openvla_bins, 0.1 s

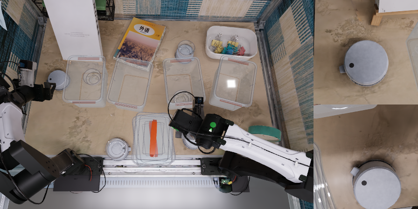R 137 90 751, 2 3 100, 100 7 -2, 86. L -456 -81 786, 5 -43 90, 99 12 0, 85. Camera 877, 3 -29 -96

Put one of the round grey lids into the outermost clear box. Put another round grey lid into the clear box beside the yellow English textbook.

129 138 129 133 129 131 248 126 128 140 125 129 129 243
